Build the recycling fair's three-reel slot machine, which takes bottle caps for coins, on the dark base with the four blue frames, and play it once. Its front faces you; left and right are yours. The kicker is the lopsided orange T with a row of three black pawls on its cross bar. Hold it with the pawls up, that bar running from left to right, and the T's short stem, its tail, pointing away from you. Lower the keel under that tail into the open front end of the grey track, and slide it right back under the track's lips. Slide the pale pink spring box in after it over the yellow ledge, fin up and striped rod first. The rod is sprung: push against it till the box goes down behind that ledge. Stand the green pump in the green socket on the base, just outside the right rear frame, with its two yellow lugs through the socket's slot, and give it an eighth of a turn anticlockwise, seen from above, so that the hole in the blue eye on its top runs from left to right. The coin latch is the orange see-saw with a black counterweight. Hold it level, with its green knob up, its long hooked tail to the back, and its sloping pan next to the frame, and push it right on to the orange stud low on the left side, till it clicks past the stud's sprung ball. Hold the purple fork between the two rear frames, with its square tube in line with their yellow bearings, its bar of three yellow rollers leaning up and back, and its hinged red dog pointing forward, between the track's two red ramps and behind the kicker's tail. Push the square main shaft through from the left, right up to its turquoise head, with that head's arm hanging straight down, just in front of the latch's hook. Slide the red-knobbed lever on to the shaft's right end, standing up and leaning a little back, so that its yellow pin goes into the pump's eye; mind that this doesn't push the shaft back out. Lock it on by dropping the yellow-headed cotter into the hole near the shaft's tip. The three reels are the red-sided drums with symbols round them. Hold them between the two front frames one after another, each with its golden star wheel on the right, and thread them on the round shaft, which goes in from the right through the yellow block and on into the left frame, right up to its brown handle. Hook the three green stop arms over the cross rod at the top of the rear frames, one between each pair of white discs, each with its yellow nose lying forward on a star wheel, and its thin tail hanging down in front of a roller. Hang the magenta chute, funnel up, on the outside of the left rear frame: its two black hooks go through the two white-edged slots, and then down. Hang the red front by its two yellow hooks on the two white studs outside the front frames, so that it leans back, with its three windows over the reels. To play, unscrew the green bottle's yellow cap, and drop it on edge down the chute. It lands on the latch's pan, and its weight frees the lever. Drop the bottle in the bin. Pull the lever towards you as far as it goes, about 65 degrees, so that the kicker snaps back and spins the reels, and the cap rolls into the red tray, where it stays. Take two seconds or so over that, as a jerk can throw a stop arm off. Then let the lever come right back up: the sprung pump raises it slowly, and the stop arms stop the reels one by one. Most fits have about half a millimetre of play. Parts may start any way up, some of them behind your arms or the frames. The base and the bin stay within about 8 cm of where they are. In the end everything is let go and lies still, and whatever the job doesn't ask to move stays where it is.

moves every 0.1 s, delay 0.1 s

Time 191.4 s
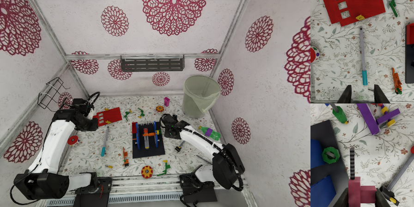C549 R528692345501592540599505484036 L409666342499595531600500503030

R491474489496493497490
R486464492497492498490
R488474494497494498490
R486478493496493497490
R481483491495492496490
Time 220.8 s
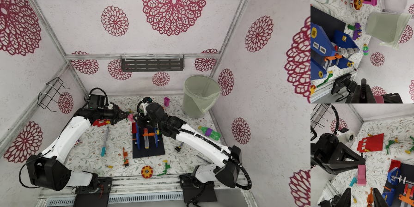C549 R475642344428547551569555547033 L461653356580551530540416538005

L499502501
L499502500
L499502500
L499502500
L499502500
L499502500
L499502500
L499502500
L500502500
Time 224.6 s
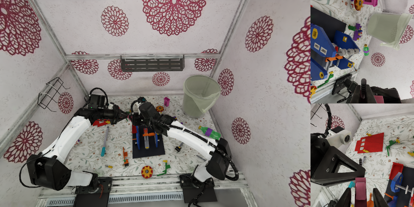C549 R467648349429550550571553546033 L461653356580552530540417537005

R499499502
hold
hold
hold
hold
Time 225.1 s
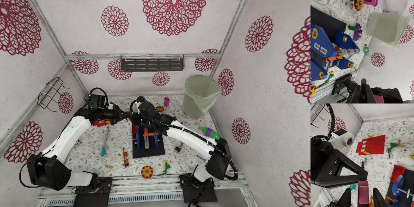C549 R466648350429548551570553548033 L461653356580552530540417537005

R500501499499500500468
R500501499499500500468
R499501499499500500488
R499500500499500500489
R500500500499500500489
R500500500500500500489
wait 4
L500499500500500499522
L500500500500500499522
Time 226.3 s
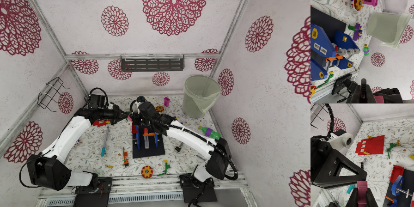C549 R466648350429548551570553547012 L461653356580552530540417537007

L500499500500500499517
hold
hold
hold
L496499500
L493498499501499500500
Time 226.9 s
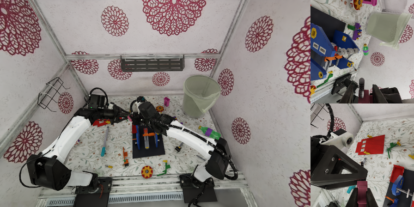C549 R466648350429548551570553548012 L461653356581551529540416537026

L487494496
L481490494
L473484489
L469478485
L477483485
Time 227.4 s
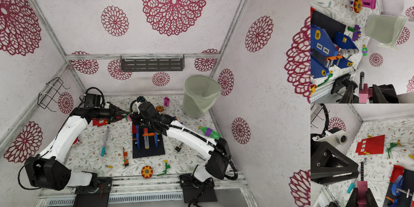C549 R466648350429548551570553548012 L454649356580550532538415537026

L488492485499503501500
L498501486497503501500
L500502489497502501500
L499501492
L499500493
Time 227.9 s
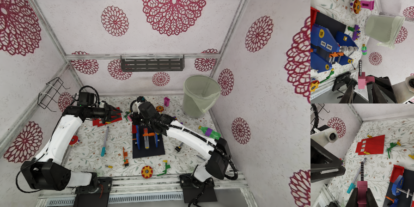C549 R466648350429548551570553548012 L451647354580551531539416538026

L499499494
L500498496
L500498498
hold
hold
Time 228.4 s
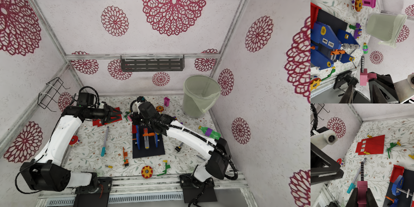C549 R466648350429548551570553548012 L451646352580551530539416538026

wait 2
R503498495501502497490 L495503500501501504500
R507495491503504494490 L490505499502502508500
R514497482506509489490 L481511497503504515500
R521496476509513485490 L472520497503504521500
R526502475511515482490 L467529497501504526500
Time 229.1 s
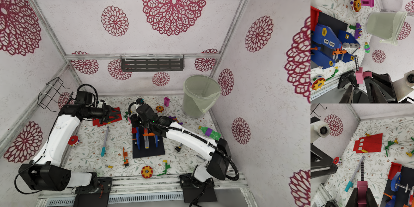C549 R467648344434551555575546547012 L448644351577556530548417530026

R531513478511517480490 L464533495501504529500
R533527485509519479490 L463533493501505530500
R534536488508519479490 L461532492501505531500
R533537489508518480490 L460531493501505531500
R533534488509518482490 L459531494501505531500
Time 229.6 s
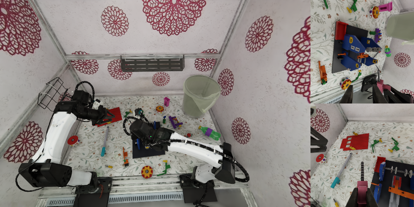C549 R472653335450554568587526543012 L439650348562573529570432523026

R532532487509518483490 L458530494501505531500
R532532487510518483490 L457528494502505531500
R532536488510518483490 L457527493502505531500
R532542489510517482490 L457526491503505531500
R527536495508514484490 L466523491501503524500
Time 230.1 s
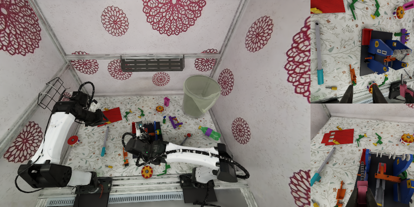C549 R478664327468553578594509532012 L427656346538588530589457513026

R527537496508514484490 L467522493500502523500
R526537495509514485490 L468521495500502523500
R526538493509512485490 L469522496500502522500
R526539493509511484490 L466521496502503524500
R526531496509510486490 L465520498503503525500
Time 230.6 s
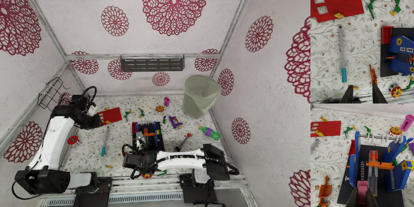C549 R482679321484552584597495522012 L418662342517594530598480506026

R523523499509509488490 L469517499503502522500
R523520500508507488490 L476513501502500516500
R522517501508507488490 L483510503500499511500
R521515502508506488490 L487509503500499508500
R520514503507504489490 L489510503499498507500
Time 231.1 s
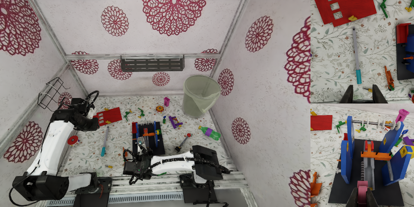C549 R484687320491551586598491516012 L413663341506594533600493501026

R519512505507503490490 L490510502499498506500
R518511506507503490490 L490510502498497506500
R515510507507503491490 L492508501498498504500
R514510508507503491490 L495504502499498503500
R515511508507503491490 L497504501
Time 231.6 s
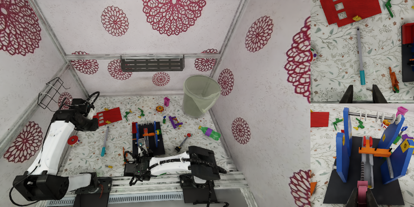C549 R485690320492550586598490515012 L411665342502595533600498502026

R515508507507502491490 L498504500
R515505506506502491490 L500503500
R516503506506502490490
R516503506506502490490
R516503506506502490490
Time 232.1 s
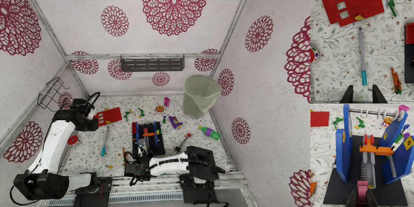C549 R485692320492550586598491515012 L410666342500595532600499503026

R516503506506502490490
R515502506506502490490
R512501504504502492490
R508500502503501494490
R505500501501501497490
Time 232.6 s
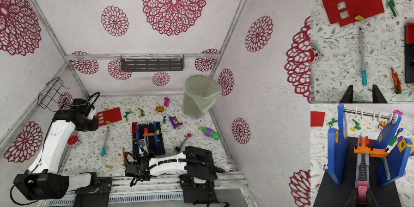C549 R488692321497546589598483513012 L410666342500595532600499503026

hold
hold
hold
hold
hold
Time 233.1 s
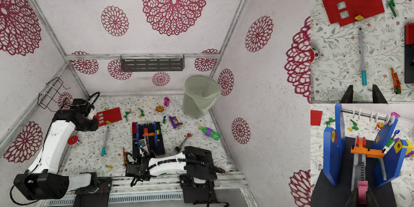C549 R489692322498545589597481512012 L410666342500595532600499503026

R498501500
R498502500
R498503501
R498504501
R498506501498500502490
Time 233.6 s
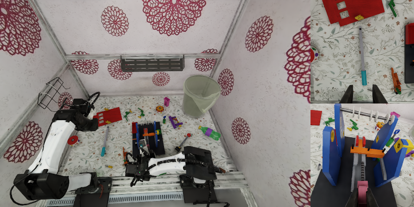C549 R489692322498545589597481512012 L410666342500595532600499503026

R499508500
R499509499
R500510498497500500490
R499511498496500500490
R499511497495499500490
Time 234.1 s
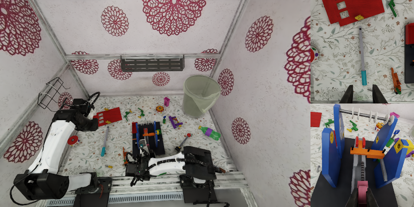C549 R489693323498544590598482511012 L410666342500595532600499503026

R496511496495499501490
R495511495495498501490
R494511495494498501490
R493511494494498502490
R493510494494498502490
R492510494494498502490
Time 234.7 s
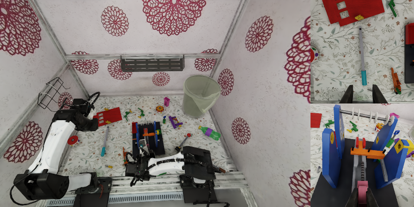C549 R488693323498543590598482511012 L410666342500595532600499503026

R491510494494498502490
R490510493494498503490
R489510493493498504490
R490509493493498505490
R492506495494498507490
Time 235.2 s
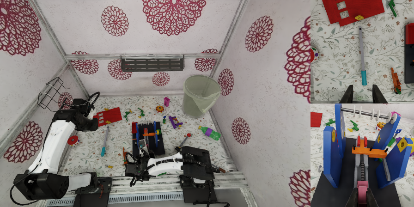C549 R488694322498544590598483511012 L410666342500595532600499503026

R493505496494499508490
R495505495494499509490
R495503496495499509490
R496503496494498511490
R497504496494498511490
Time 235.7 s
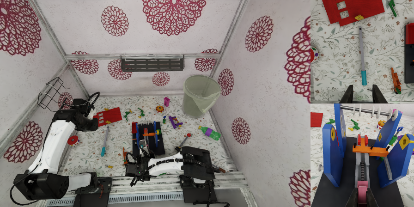C549 R487695322496544589599487511012 L410666342500595532600499503026

R498504496494498510490
R499505496494498508490
R500505496494498506490
R500506496494498505490
R501506497494498504490
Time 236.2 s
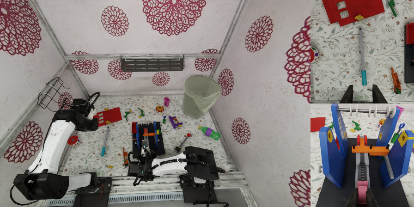C549 R488695322492544589599495511012 L410666342500595532600499503026

R502506498494498503490
R502506501494498502490
R501506504494498501490
R501506506495498500490
R501505506495498499490
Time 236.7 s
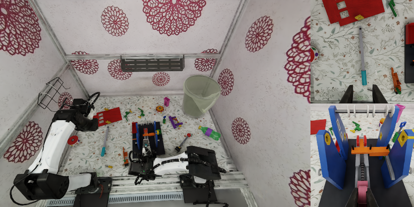C549 R488695324491544589599500510012 L410666342500595532600499503026

R501505506495498498490
R502505507495498498490
R502505505495498499490
R502505504496498499490
R502506502496499499490
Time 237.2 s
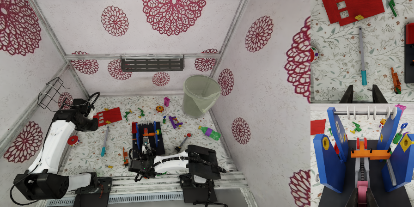C549 R488695326491545589599499511012 L410666342500595532600499503026

R502506501496499499490
R502506500496499499490
R502506500496499499490
R502506500496499499490
R502506500496499499490
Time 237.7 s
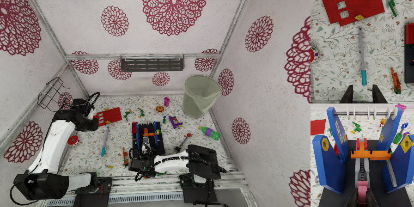C549 R488695326491545589599500511012 L410666342500595532600499503026

R502506499497499499490
R502505499497499499490
R502506499497499499490
R502505499497499499490
R502505500497499499490
R502505501
R502504504498499499490
R502503506499500499490
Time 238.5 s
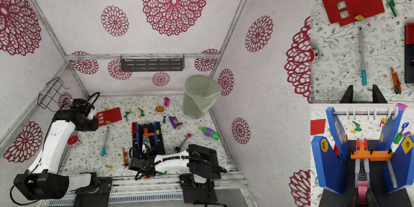C549 R488695327490546588599500511012 L410666342500595532600499503026

R502502507
R502501508500500500490
R502500509
R503500510501501501490
R503499511
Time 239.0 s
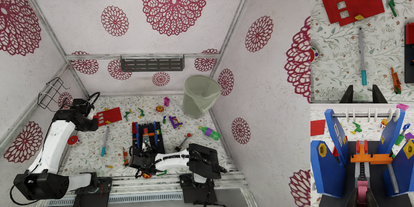C549 R487695329490546588599500511012 L410666342500595532600499503026

R503498511502501500490
R503497510503502500490
R504496510503503500490
R504497509503503500490
R504498509503503501490
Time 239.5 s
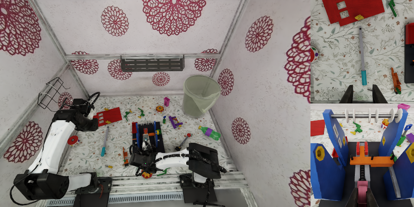C549 R487695331489547588599500512012 L410666342500595532600499503026

R504499509503503500490
R504500508502503500490
R503501507502503500490
R503502506
R503504506501502500490
R504505506
R504506505501502499490
R504507504500501499490
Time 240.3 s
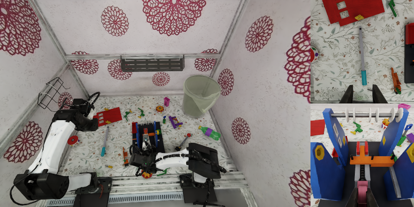C549 R487696331489546588599500512012 L410666342500595532600499503026

R503507502
R502507499499500499490
R501507497498499498490
R500508494498498498490
R500508494498498498490
R500508495498498498490
R500508495498498498490
R500508495498498498490
R500508495
R500508495
R500508495
R500508495
R500507496498499499490
R501505497
R502503500500500499490
R503501502501502500490
R503499504
R504497506502503500490
R504495508503504501490
R505493510504505501490
R505492512504505501490
R506492513505506502490
R506493513505505502490
R506495513504505501490
R505496512504505501490
R505497511504505501490
R505499510504504501490
R505500510503504501490
R505502510503504500490
R506503509502504500490
R505504507502503500490
R505505506501503499490
R504506503500502499490
R503507500500501499490
R503507501
R502507498499500499490
R501508495498499498490
R501508496
R501508496
R501508496
R501508496
R501508496
R501508496
R501508496
R501508496
R501507497499500499490
R501506498
R503504500500501499490
R504502503501502500490
R504500504502503500490
R504498506502503501490
R505496508503504501490
R505494510504505502490
R506492511505505502490
R506490513506506502490
R506490515506507502490
R507489516506507503490
R507491516506507503490
R507492515506507502490
R506493514506506502490
R505495513505506502490
R506496513505506502490
R506497513505506502490
R506499512505505501490
R506500512504505501490
R506501511503505501490
R506502510503504500490
R505503507502503500490
R504505505
R504505502501502500490
R503506500500501499490
R502508498499500499490
R501509495498499499490
R501508495
R501508496
R501508496
R501508496
R501508496
R501508496
R501508496
R501508496
R501508494
R501507493
R502506490
R502506487
R502505485
R502503484499500499490
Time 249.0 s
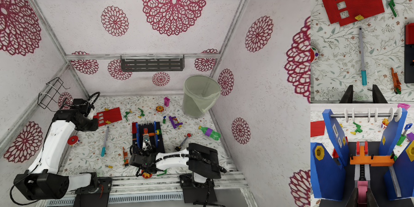C549 R487695330489546588599502511012 L410666342500595532600499503026

R502503482
R503502480
R503501477499499497490
R503500474499498497490
R503499473500498495490
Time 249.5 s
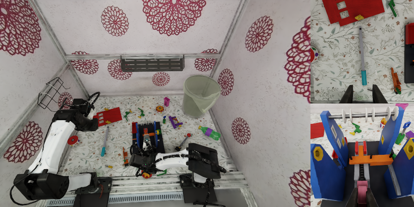C549 R487695330490546588600504509012 L410666342500595532600499503026

R503497472500497493490
R502497474499497491490
R502496477499496489490
R501495478499496488490
R501494479500496488490
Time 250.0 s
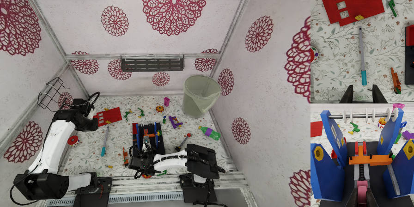C549 R488695328493546589600501507012 L410666342500595532600499503026

R502492479500495487490
R502491478501495486490
R502490478501495486490
R502489479501495485490
R503490480501495488490
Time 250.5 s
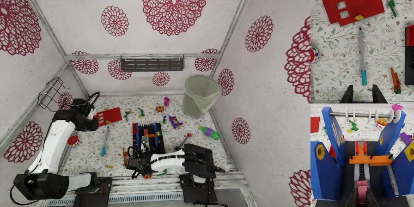C549 R488695328497547588600493507012 L410666342500595532600499503026

R503490480502495490490
R503490480502495491490
R503490480502495491490
R503490480502495491490
R503490480502495492490
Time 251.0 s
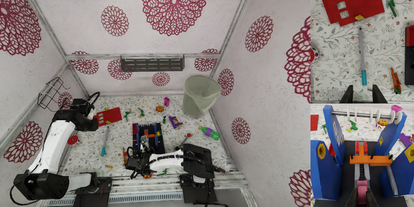C549 R487695328498547588599491507012 L410666342500595532600499503026

R503490480502495492490
R503490480502495492490
R503490479502495492490
R502491477501495491490
R502491476501495491490
R503492474501496491490
R503493473500496492490
R503494473500496492490
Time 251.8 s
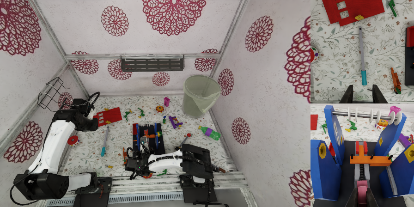C549 R488695327500546589599489506012 L410666342500595532600499503026

R503495473499496492490
R503496473499497492490
R503497474498496492490
R504499475497496492490
R504500475496495493490
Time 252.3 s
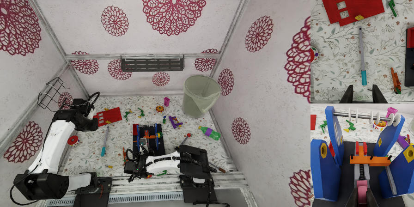C549 R488695325502545589599488504012 L410666342500595532600499503026

R504502475496495492490
R502502475496495493490
R501502475496495493490
R500502475495495494490
R499501475495494495490
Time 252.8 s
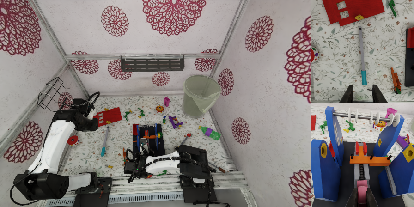C549 R488695325502544590599488504012 L410666342500595532600499503026

R498501474495494495490
R496502474495494496490
R495501474495494496490
R494501474495494497490
R493501474495494497490
R492501474495494498490
R493501474495494500490
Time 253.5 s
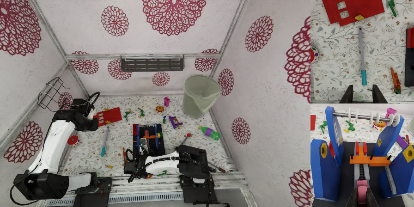C549 R488695325503544590599487503012 L410666342500595532600499503026

R494502475494495502490
R494502475494494503490
R495502475494494504490
R496502475494494507490
R497503475493494509490
R498504476493494508490
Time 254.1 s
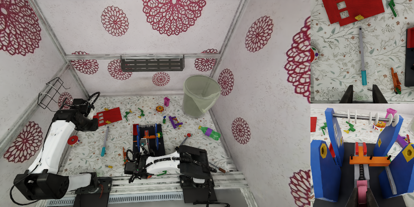C549 R488695325501543590600491503012 L410666342500595532600499503026

R498504476492494505490
R499505476492494503490
R500506476492494502490
R501506477492494502490
R502507478491494501490
